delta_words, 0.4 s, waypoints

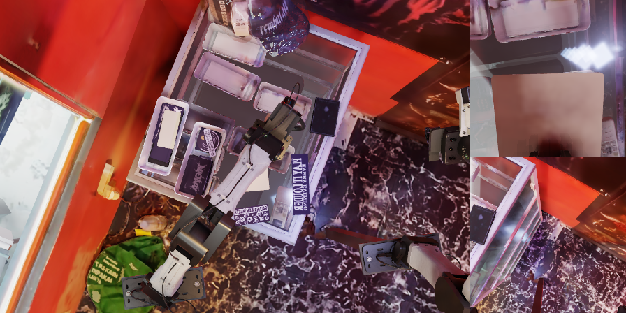R 438 1015 150, -6 87 49, 99 -1 14, 92. L 92 1319 175, 11 97 21, 88 0 -47, 16. Camera 1333, 0 100 9, 100 0 0

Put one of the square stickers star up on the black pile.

L up 20 tipaway 0 open 16
